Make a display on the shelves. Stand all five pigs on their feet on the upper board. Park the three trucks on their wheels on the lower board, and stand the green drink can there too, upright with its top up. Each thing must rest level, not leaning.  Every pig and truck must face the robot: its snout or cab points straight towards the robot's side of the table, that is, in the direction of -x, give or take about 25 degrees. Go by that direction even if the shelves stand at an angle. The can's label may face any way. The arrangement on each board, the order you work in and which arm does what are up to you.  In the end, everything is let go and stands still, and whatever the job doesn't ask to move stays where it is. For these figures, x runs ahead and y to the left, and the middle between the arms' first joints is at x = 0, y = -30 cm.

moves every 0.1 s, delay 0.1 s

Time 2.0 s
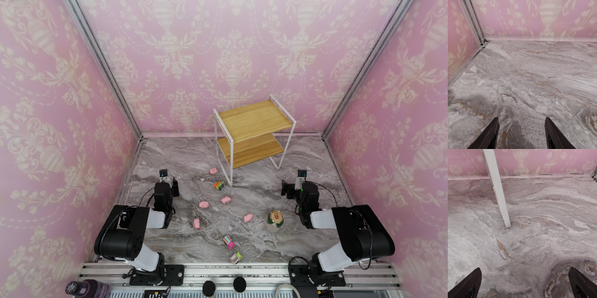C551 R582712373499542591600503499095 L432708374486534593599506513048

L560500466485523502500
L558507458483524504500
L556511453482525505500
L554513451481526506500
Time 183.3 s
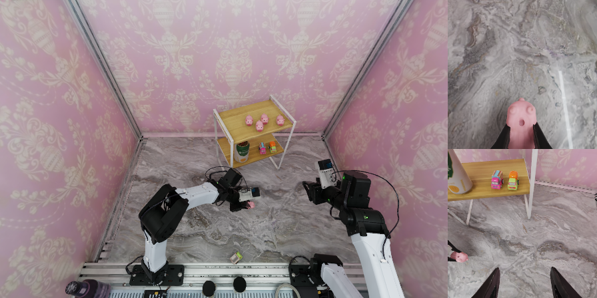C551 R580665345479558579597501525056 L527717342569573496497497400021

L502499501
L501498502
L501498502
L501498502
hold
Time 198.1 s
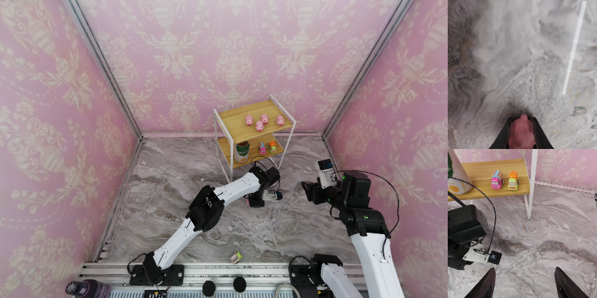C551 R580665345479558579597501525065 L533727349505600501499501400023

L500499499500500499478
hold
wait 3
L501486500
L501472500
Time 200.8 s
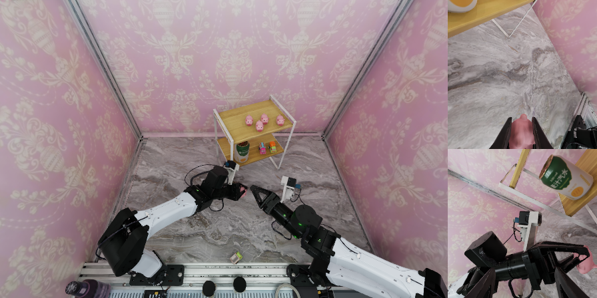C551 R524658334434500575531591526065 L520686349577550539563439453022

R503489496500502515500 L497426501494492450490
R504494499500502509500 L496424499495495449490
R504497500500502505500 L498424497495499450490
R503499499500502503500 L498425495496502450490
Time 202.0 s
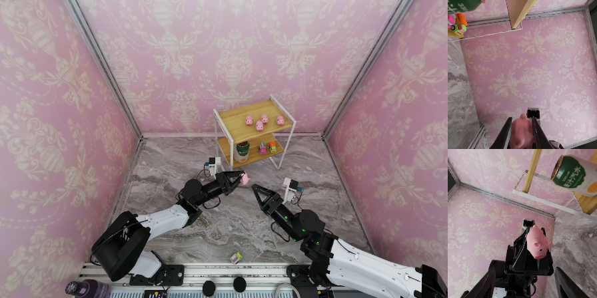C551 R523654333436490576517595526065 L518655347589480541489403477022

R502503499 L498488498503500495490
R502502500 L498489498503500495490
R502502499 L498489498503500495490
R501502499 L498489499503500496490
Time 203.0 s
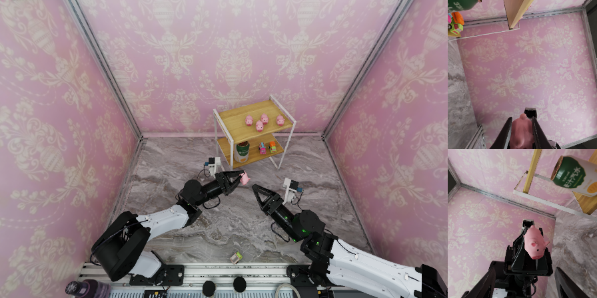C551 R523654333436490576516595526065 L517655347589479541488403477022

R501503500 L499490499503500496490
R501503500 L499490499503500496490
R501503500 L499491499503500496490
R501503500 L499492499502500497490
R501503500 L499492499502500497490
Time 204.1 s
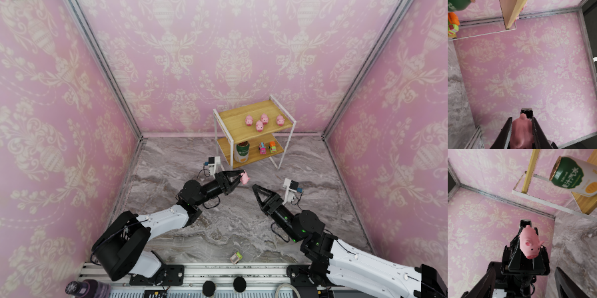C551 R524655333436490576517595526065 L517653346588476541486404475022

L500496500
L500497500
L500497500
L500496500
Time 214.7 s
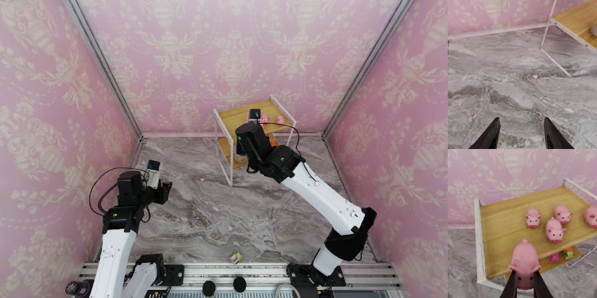C551 R521630375496541591600506502018 L441669346524559577596496473049

R500508506499500495490 L498491498502500502500
R500508506499501496490 L499491498502501502500
R500510506498501496490 L499491498502501502500
R500510506498501497490 L499491498502501502500
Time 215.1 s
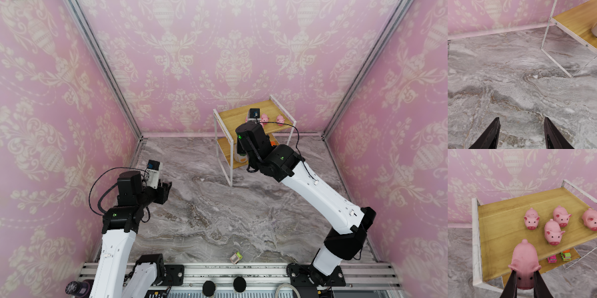C551 R521631376497541591600503502018 L441669346524559577596496473049

R500510505498501497490 L499491498502500502500
R500510505498501496490 L499491498503500502500
R499510505498501496490 L499492498
R499510505498501496490 L499494498
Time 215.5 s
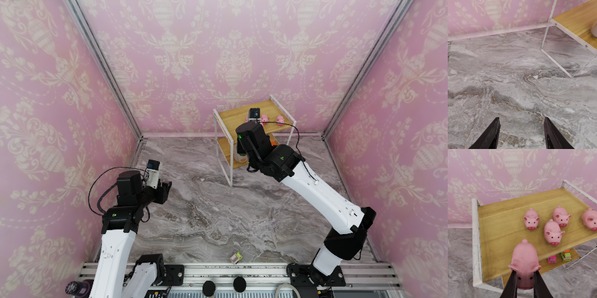C551 R521630376497541591600503502018 L441669346524559578596497473049

R499511505498501496490 L499494498
R500512505498501496490 L499494499
R500513505498501496490 L499494499
R499513505498501496490 L499495499
R499513505498501496490 L499494499
R500513505498501496490 L499494499
R500513505498501496490 L499494499
R499513505498501496490 L499494499
R500513505498501496490 L499494499
R500513505498501496490 L499495499
R499513505498501496490 L500495499
R499513505498501496490 L500494499
R500513505498501496490 L499495499
R500513505498501496490 L499495499
R499513505498501496490 L499495499
R500516514498501497490 L500495499
R501519523498500497490 L500495499
R501522530497500498490 L500495499
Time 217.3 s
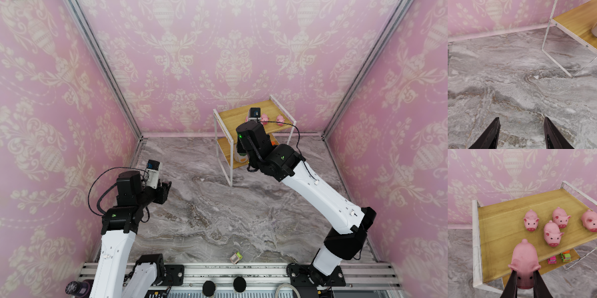C551 R522630377497540592600503501018 L441668346523558578596498473049

R498524531497498498490 L500495499
R494523525497497498490 L499495499
R492521518498497499490 L500495499
R492521514498498499490 L499495499
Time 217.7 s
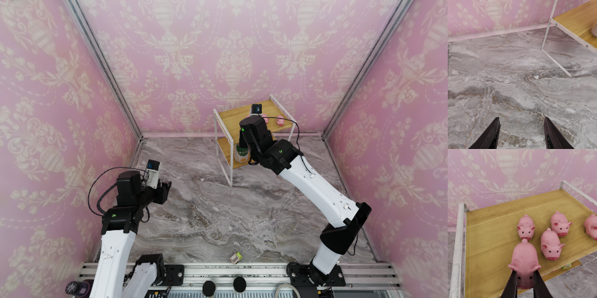C551 R524633384498541591600504500018 L441668346523558578596498473049

R493524512498498498490 L500495499
R494527512497499497490 L499495499
R496526512497499497490 L500495499
R496524510498499498490 L500495499
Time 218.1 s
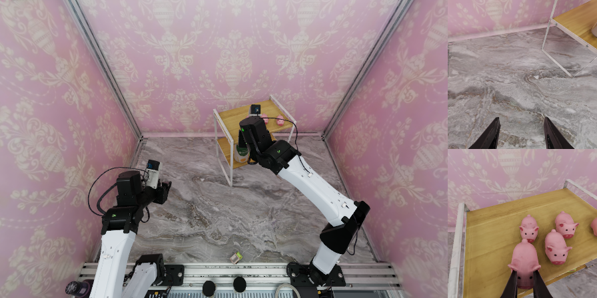C551 R523635385497541591600504502018 L441668346523558578596498473049

R496525509498499498490 L500495499
R496524507498499497490 L500495499
R497517505 L500495499
R498512505 L500495499
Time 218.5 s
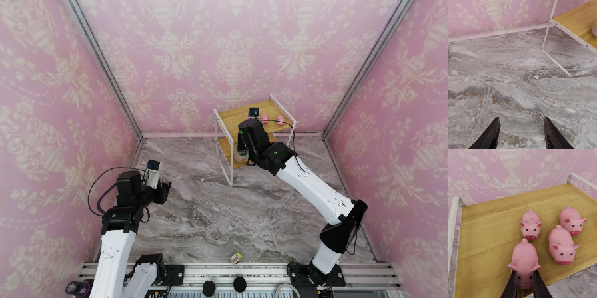C551 R523639387497542591600503502018 L441668346523558578596498473049

R498511504 L499495499
R499511504 L499495499
R499512503 L500495499
R499512503 L500495499
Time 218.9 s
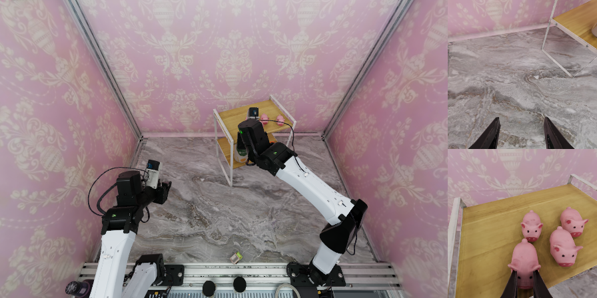C551 R522639387497541591600504502017 L441668346523558578596498473049

R499513503 L500495499
R499512503 L499495499
R499513503 L500495499
R499512503 L500495499
R499512503 L500495499
R499512503 L500495499
R499512503 L500495499
R499512503 L500495499
R500511503 L499495499
R500508503 L499495499
R500506502 L500495499
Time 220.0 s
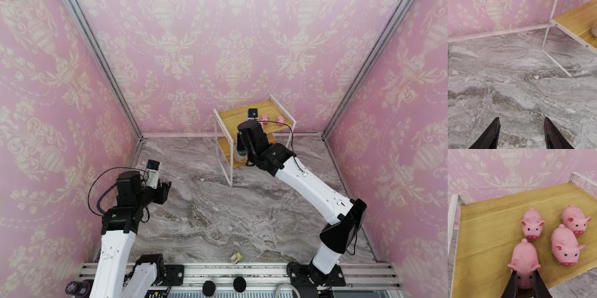C551 R522641387497541591600503502017 L441668346523558578596498473049

R500506502 L500496499
R500506501 L500496499
R500506501 L500496499
R500506501 L500496499
R500505501 L500496499
R500505501 L499496499
R500505501 L500497499
R500505501 L500497499
R500505501498500499534 L500497499
R500505501498500499534 L499497499
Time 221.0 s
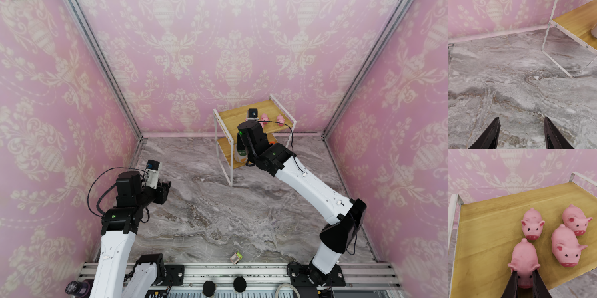C551 R522641387497541591600503502020 L441668346523558578596498473049

R500505501498500500527 L499497499
R500505501 L500497499
R500505501 L500497499
R500504501 L500497499
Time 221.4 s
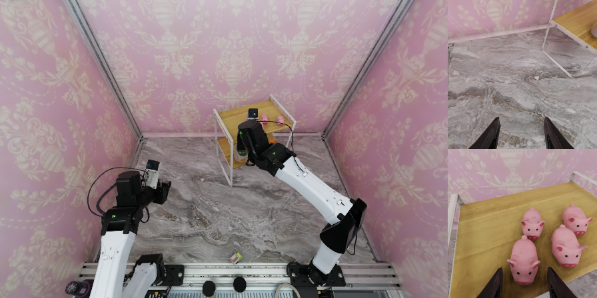C551 R522641388496541591600503503049 L441668346523558578596498473049

R499504500 L501497499
R499504500 L501497499
R499504500 L500497499
R499504500 L499497499
R499504500 L500497499
R500498490 L500497499
R500493480 L500497499
R501485462499498498500 L500497499
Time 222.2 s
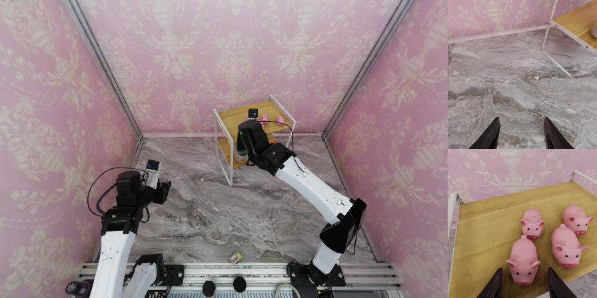C551 R522642387497542591600502503049 L441668346523558578596498473049

R503476447499497497500 L500497499
R509479440498488493500 L500497499
R516488443496481489500 L500497499
R518506449495474484500 L501497499
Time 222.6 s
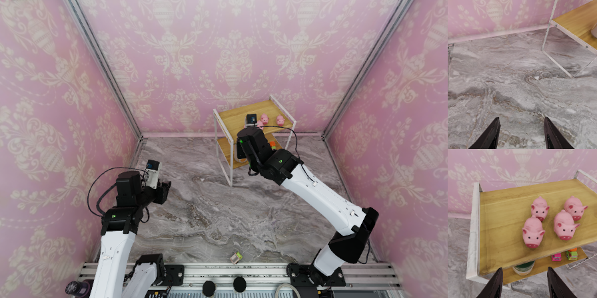C551 R520638376491544589600500509049 L441668346523558578596498473049

R511516453494468481500 L500497499
R506523454496464481500 L500497499
R503523454497462482500 L500497499
R501524453500461484500 L500497499
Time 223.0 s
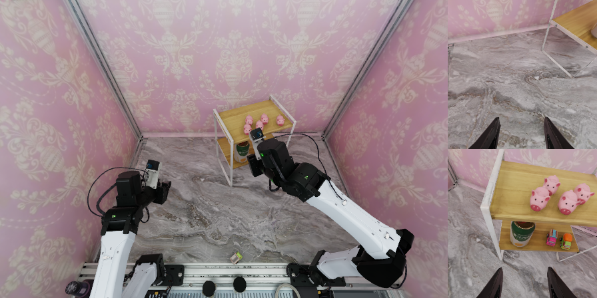C551 R526641361476551583593487535049 L441668346523558578596498473049

R499521453502459486500 L500497499
R495526454502459487500 L500497499
R491528456503458488500 L501497499
R487533458502458489500 L500497499
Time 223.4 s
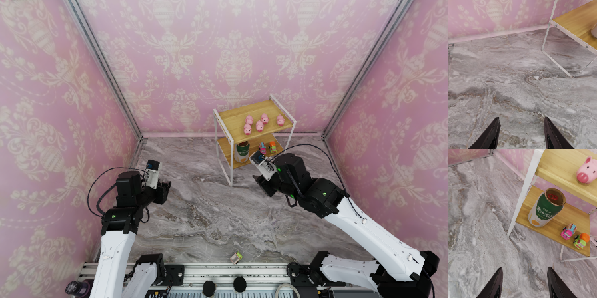C551 R529651348457559569571475566049 L441668346523558578596498473049

R485537459502458490500 L500497499
R484539461501457492500 L500497499
R483540460500457493500 L500497499
R484541461498457496500 L500497499
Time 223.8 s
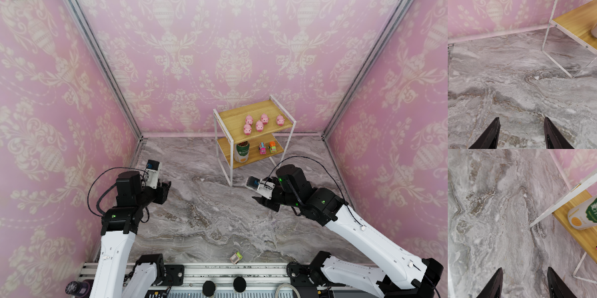C551 R526667335442568544532469590049 L441668346523558578596498473049

R483543459496457498500 L500497499
R484546460492457500500 L500497499
R485548459489457501500 L500497499
R487547458485459505500 L501497499
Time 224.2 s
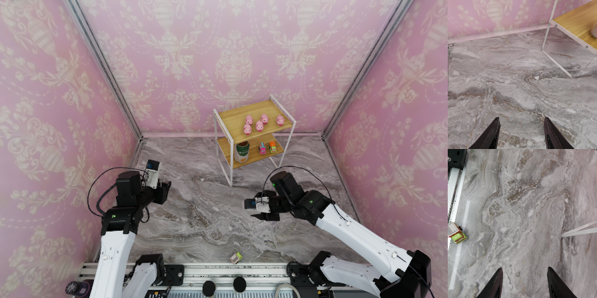C551 R523684325435574514493476597049 L441668346523558578596498473049

R489545455482460508500 L501497499
R492541453478464513500 L500497499
R494536453476467516500 L499497499
R497528453474472521500 L500497499
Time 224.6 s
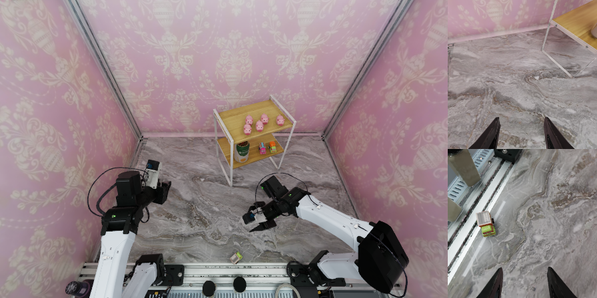C551 R520700316435573481463491593049 L441668346523558578596498473049

R498521455473477525500 L501497499
R499510461475484526500 L500497499
R499501468477490526500 L499497499
R499493476482495522500 L500497499
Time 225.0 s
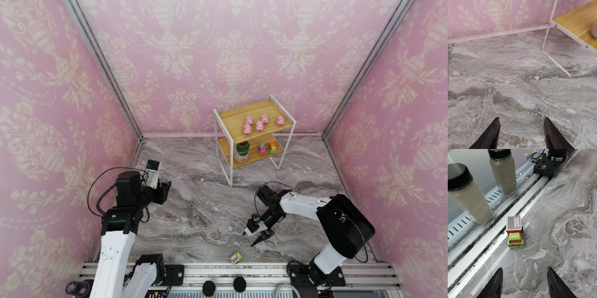C551 R520714304432551447441505581049 L441668346523558578596498473049

R499489481484498517500 L501497499
R500487486487500511500 L500497499
R500487489489501507500 L499497499
R502489490490501503500 L500497499
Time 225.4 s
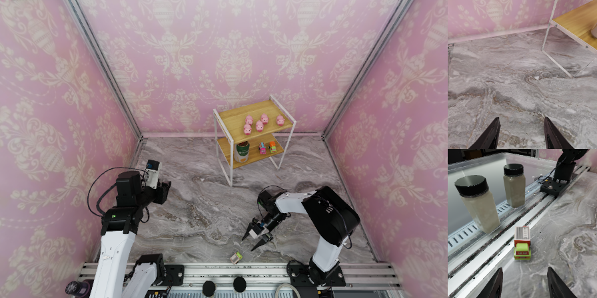C551 R519714301427536441437501578049 L441668346523558578596498473049

R502490490490501501500 L501497499
R503491491490501500500 L500497499
R503492491490501499500 L499497499
R503492491490501499500 L500497499
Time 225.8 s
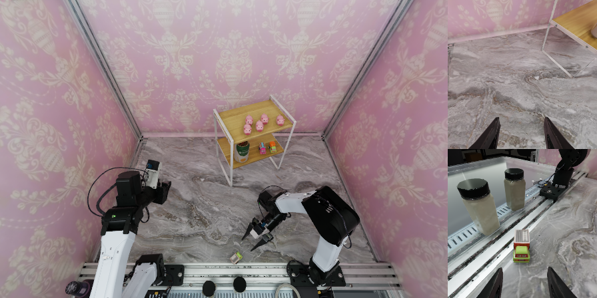C551 R519713301426534441437499578049 L441668346523558578596498473049

R503492491489501498500 L501497499
R503493491489501498500 L500497499
R503493491489501498500 L500497499
R502493492490502498500 L500497499
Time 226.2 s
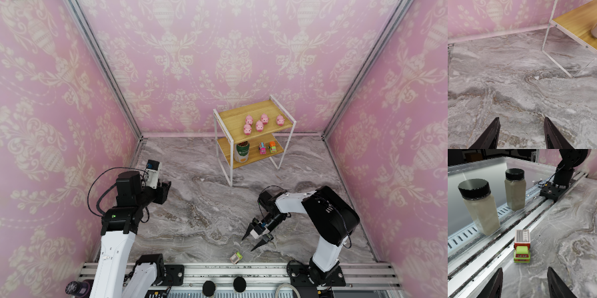C551 R519713300427533441437499578049 L441668346523558578596498473049

R502492492490502498500 L500497499
R502492492490502498500 L500497499
R502492492490501499500 L500497499
R502492493491501499500 L500497499
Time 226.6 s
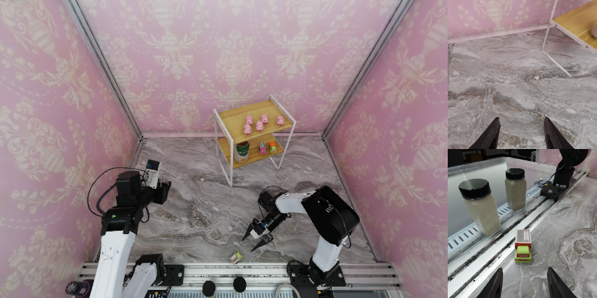C551 R519713300427533441437500578049 L441668346523558578596498473049

R502492493491501499500 L500497499
R502492493490501499500 L500497499
R502492493490501499500 L500497499
R502492493490501499500 L500497499
R501491493490502499500 L500497499
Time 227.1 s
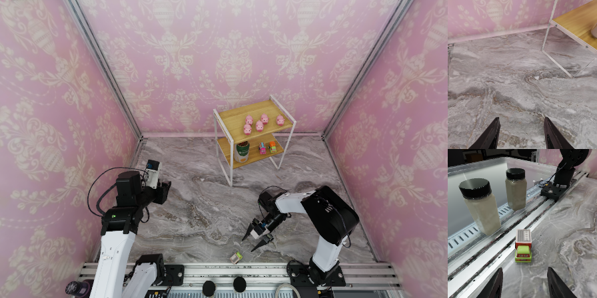C551 R519714300427533441437499578049 L441668346523558578596498473049

R501491493490502498500 L500497499
R501491493490502498500 L500497499
R501491493491502499500 L501497499
R501491493491501499500 L501497499
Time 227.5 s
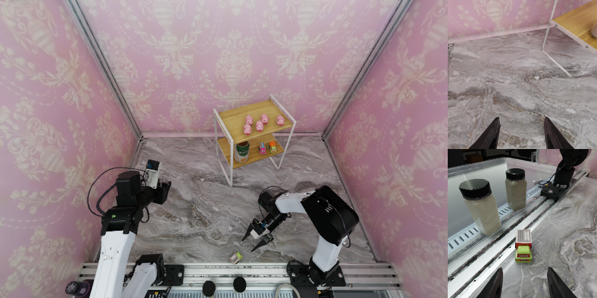C551 R519714300427533441437500578049 L441668346523558578596498473049

R501491493491501499500 L500497499
R496496492493499501495 L499497499
R490502491495497503495 L500497499
R487508489496497503500 L501497499
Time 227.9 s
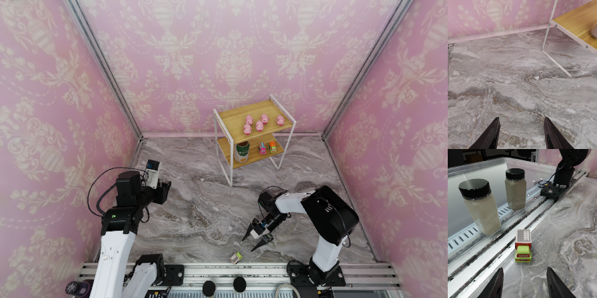C551 R519714300427533441437500578048 L441668346523558578596498473049

R485512487495497502500 L500497499
R486512485494499501500 L500497499
R487511485492501500500 L500497499
R490507487492501500500 L500497499
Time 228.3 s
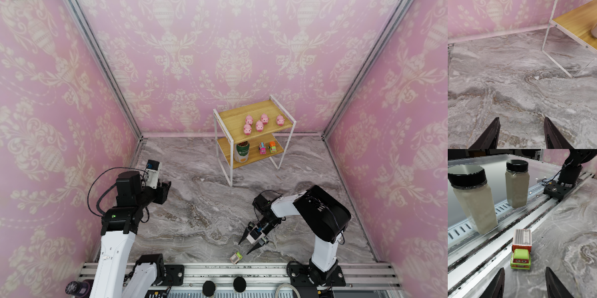C551 R515719297428533439434496575045 L441668346523558578596498473049

R489503490492501500500 L499497499
R490500490492501500500 L500497499
R491500488492500499500 L500497499
R493499487492500499500 L500497499
